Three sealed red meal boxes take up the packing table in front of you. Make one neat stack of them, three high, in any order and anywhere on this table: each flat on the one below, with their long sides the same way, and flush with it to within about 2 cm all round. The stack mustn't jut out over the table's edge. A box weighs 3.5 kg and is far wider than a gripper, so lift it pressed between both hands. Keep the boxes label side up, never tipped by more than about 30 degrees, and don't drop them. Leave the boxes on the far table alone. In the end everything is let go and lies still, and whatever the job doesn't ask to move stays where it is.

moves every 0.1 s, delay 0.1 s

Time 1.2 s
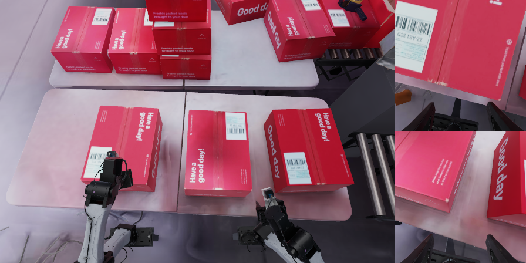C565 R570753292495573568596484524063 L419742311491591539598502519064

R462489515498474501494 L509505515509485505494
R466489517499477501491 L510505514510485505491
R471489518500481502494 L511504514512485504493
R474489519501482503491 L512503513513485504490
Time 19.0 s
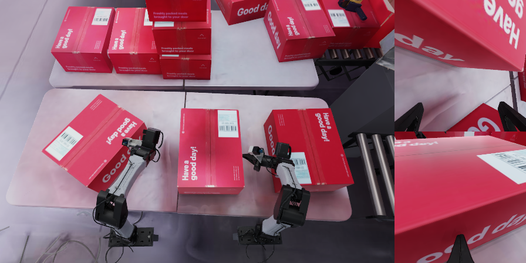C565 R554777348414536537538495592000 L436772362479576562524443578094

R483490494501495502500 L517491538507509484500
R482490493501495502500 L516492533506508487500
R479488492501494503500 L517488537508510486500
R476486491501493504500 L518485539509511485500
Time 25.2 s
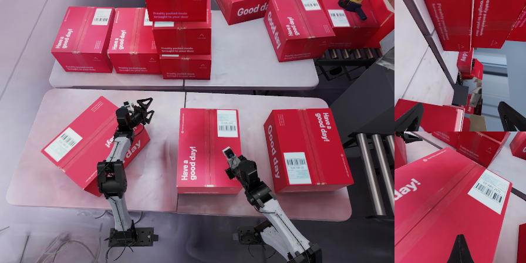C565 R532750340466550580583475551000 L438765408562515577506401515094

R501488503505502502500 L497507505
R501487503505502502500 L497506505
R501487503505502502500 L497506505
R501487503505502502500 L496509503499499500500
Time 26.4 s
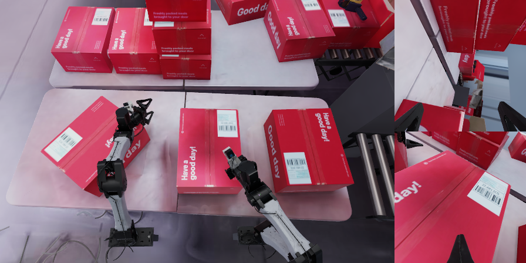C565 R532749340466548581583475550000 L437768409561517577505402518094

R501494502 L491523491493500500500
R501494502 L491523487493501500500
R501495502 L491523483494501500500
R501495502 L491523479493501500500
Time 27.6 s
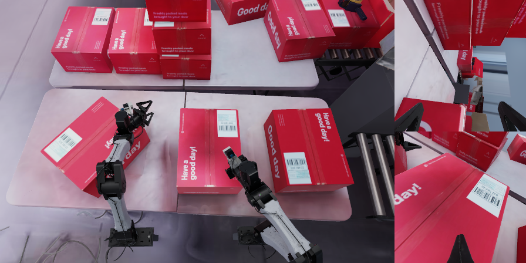C565 R532748340465547581583475550000 L437766405563513576507401511094

R501497501 L497500509
R501498501 L498501507
R500498501 L498502505
L499503502
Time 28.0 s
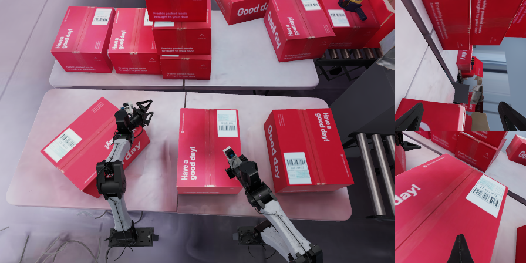C565 R532747340466546582583474549000 L437766406564513576507401510094

L499503501
L499502501
L499502501
L497504500498499499500
L496505498497499499500
L493506498495499499500
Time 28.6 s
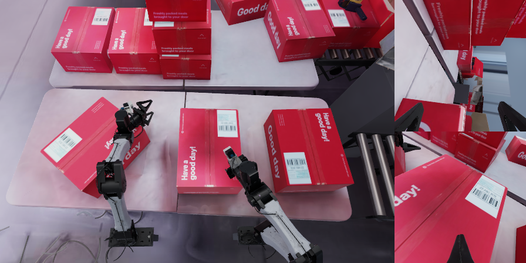C565 R532747341466546582583474549000 L437766406563513576507401511094

L491506499495498499500
L491504500496498500500
L490505500495498500500
L488506500495498500500
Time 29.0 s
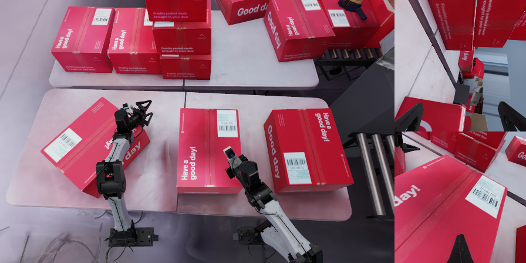C565 R532747341466546582583474549000 L436767406563516576507401515094

L489506500496498500500
L492505500497499500500
L494505500
L494505500
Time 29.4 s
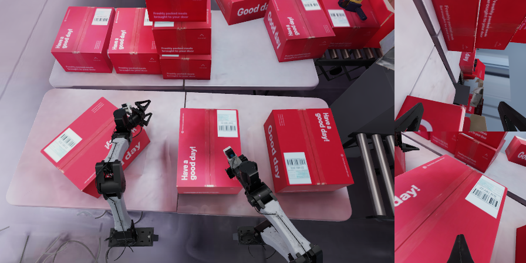C565 R532747341466546582583474549000 L435768407562518576506402518094

L493504500
L493504500
L494504500
L494504500
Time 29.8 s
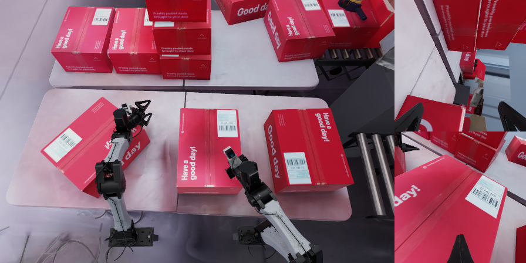C565 R532747341466546582583474549000 L435768407562518576506402519094

L493504500
L494504500
L494504500
L494504500
L494504500
L494504500
L494504500
L494504500
L494504499
L495504499
L495504499
L495504500
L495504500
L495503500
L495503500
L495504500
L495503500
L495504500
L495503497
L495503494
L495504493499500500500
L495503491
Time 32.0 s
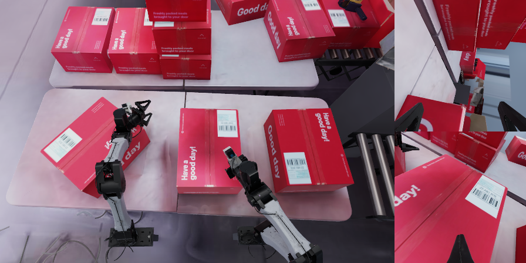C565 R532747341466546582583474549000 L435768406563518576506402518094

L495504488
L495504488
L494505488
L494506488495500500500
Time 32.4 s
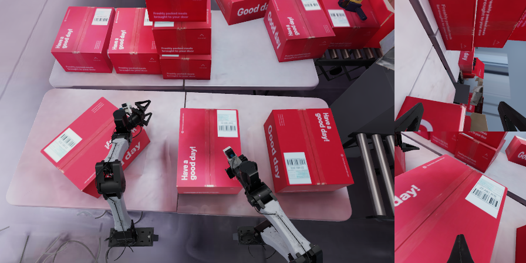C565 R532747341466546582583474549000 L435767406563516576507401515094

L494507488495500500500
L494507489495500500500
L494507489494500499500
L494507489494499499500
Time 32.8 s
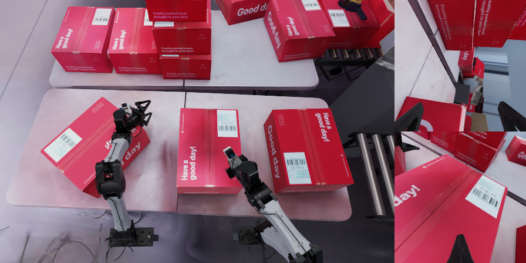C565 R532747341466546582583474549000 L435767406563515576507401514094

L494507489494499499500
L494507489494499499500
L494507486494500499500
L494507483494501499500
L494507482494501499500
L494508479494501499500
L494508477493502499500
L494509477492501498500
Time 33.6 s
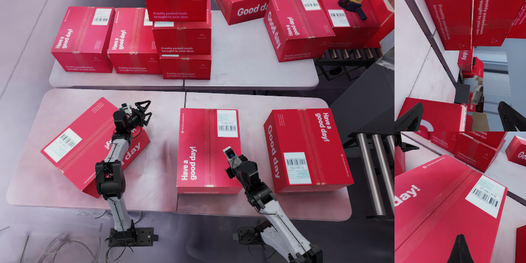C565 R532747341466546582583474549000 L435767406564514576508401511094

L493509480491501498500
L493509482491501498500
L493509483491501498500
L492509484491501498500
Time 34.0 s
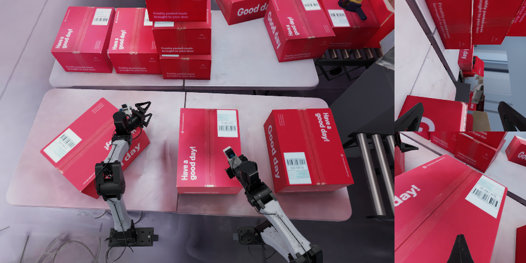C565 R532747341466546582583474549000 L435767404564514576509401511094

L492509484491500498500
L492509484491500498500
L492508484491500497500
L492509484491500497500
L492509481491501497500
L492509479491501497500
L492509476491502497500
L492509475491502497500
L491509475491502497500
L491509474491502497500
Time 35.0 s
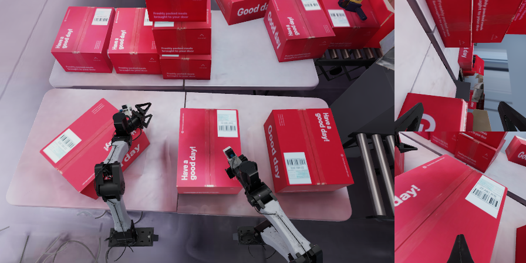C565 R532747341466546582583474549000 L436766402565514575509401511094

L490509474491502498500
L489509474491502498500
L489508475491502497500
L488508475491501497500
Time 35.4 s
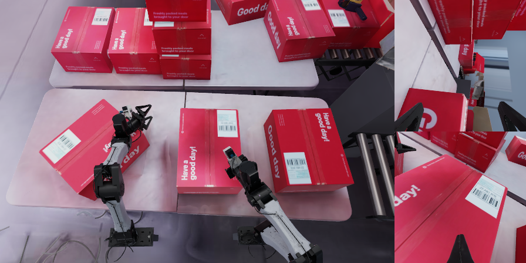C565 R532747341466546582583474549000 L436767400567514573509401511094

L487508475491501497500
L486508475492501497500
L486507475492501497500
L485507475492501498500
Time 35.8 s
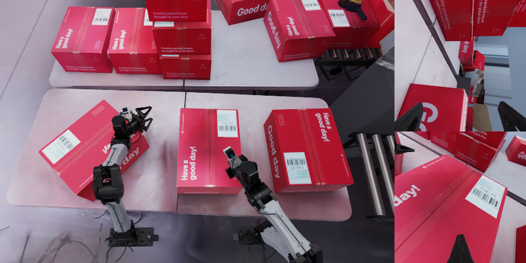C565 R532747341466546582583474549000 L437767397568514572509401511094

L484507475492501498500
L484508476492500498500
L483507476492500498500
L482507476492500497500
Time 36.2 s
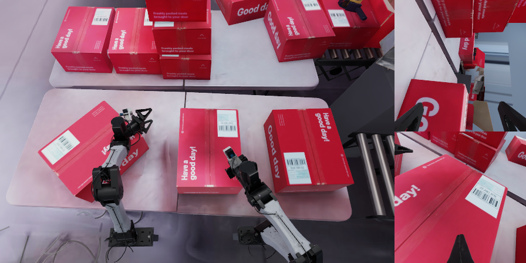C565 R532747341466546582583474549000 L437767394570514570509401510094

L482507476492500497500
L482507476492499497500
L481507476492499498500
L480507476492499498500
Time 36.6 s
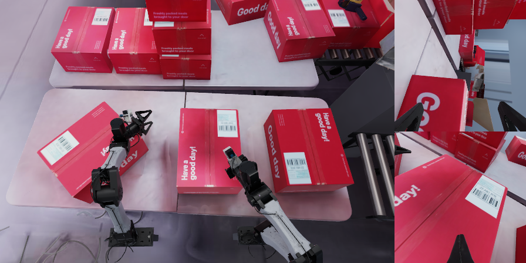C565 R532747341466546582583474549000 L437767392572514568509401510094

L480506476492499498500
L480506476493499498500
L500500500500500500500
L500500500
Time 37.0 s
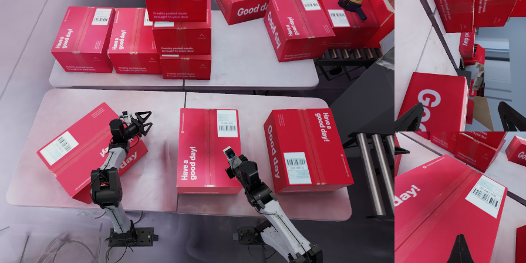C565 R532747341466546582583474549000 L437767390573514567510401510094

L499500501
hold
hold
hold
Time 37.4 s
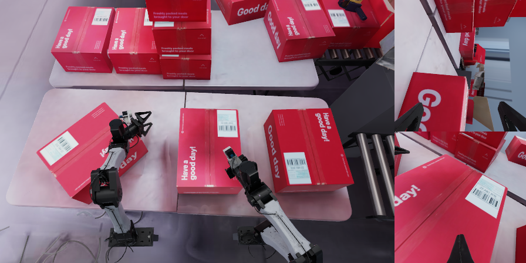C565 R532747341466546582583474549000 L437767390573514567510401511094

L498498501499499499500
L496496501498498499500
L493495502498497498500
L491494502498496498500
L489493502498495498500
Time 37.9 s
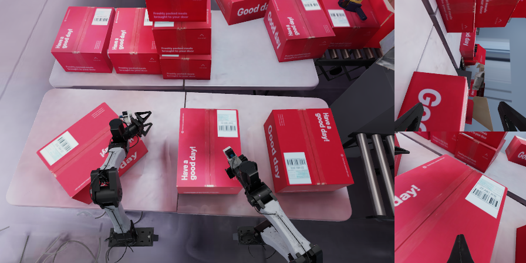C565 R532747341466546582583474549000 L437767391573515567509401512094

L486492503498495499500
L487492499499496499500
L487491495499497499500
L487491492
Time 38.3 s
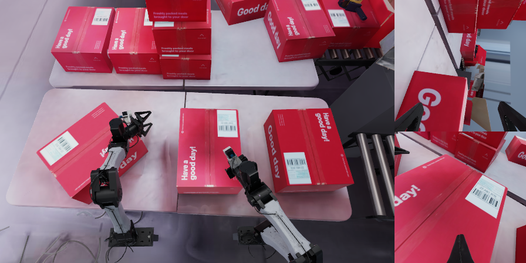C565 R532747341466546582583474549000 L437767391572516567508401515094

L487491488500498500500
L487491485500499500500
L486491482
L486492479500500500500
L486492476
L485493476
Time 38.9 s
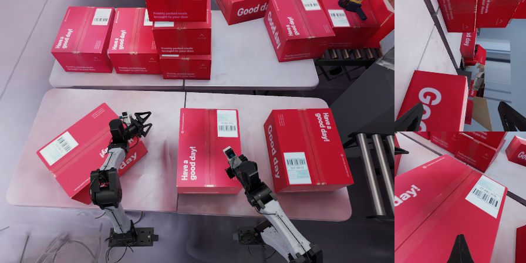C565 R532747341466546582583474549000 L437767389573516567509401513094

L484493475499500499500
L484494476498501499500
L484494476
L483494476498500499500
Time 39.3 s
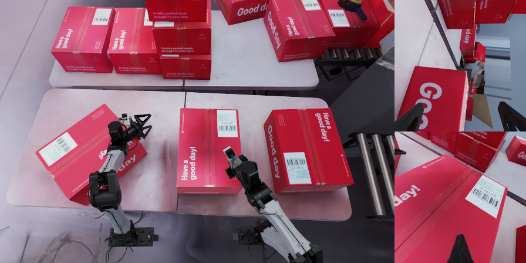C565 R532747341466546582583474549000 L437766386574515565509401512094

L482494475498500498500
L482495475498500498500
L482495476
L481495476497499499500
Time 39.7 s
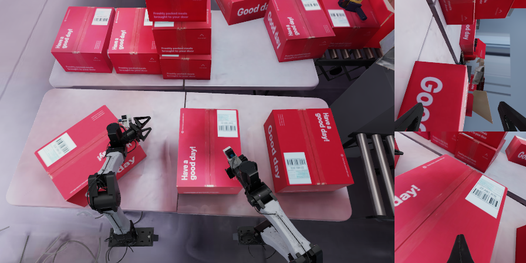C565 R532747341466546582583474549000 L437766383576514563509401511094

L481495476497499499500
L481496476497499499500
L480496476
L480497476497499499500
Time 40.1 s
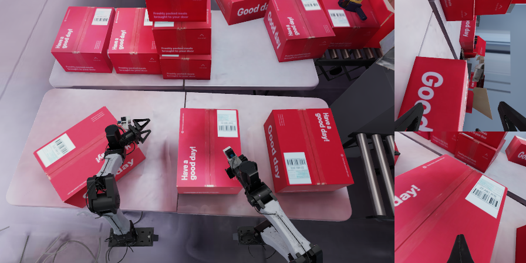C565 R532747341466546582583474549000 L436766379578514561509401511094

L480497477497499499500
L480497477497498499500
L480497477498498499500
L479498476497498499500
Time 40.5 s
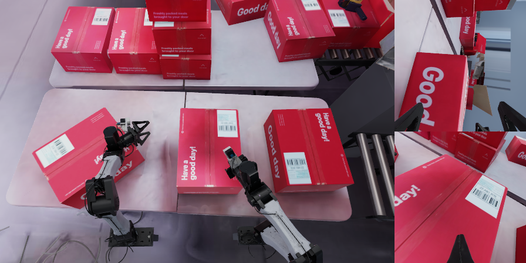C565 R532747341466546582583474549000 L435765376579514559510401510094

L500500500500500500500
L500500500
L499500502
hold
